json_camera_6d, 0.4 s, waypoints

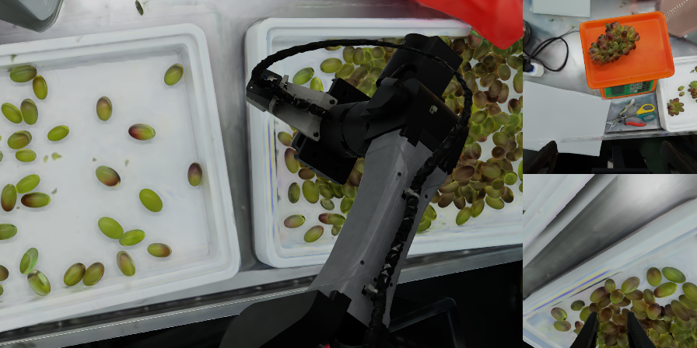R 51 -46 1073, -40 0 92, 44 -88 19, 29. L -534 104 504, -35 -49 80, 93 -5 37, 93. Camera 1054, 39 2 -92
{"right": {"position": [0.051, -0.046, 1.073], "rotation": [-0.804, -0.480, -0.352, 0.441, -0.877, 0.188], "gripper": 0.029}, "left": {"position": [-0.534, 0.104, 0.504], "rotation": [0.138, -0.872, -0.469, 0.928, -0.051, 0.369], "gripper": 0.093}}

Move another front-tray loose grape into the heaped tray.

{"right": {"position": [-0.092, -0.046, 1.004], "rotation": [-0.906, -0.168, -0.388, 0.162, -0.986, 0.048], "gripper": 0.029}, "left": {"position": [-0.534, 0.104, 0.504], "rotation": [0.138, -0.872, -0.469, 0.928, -0.051, 0.368], "gripper": 0.093}}
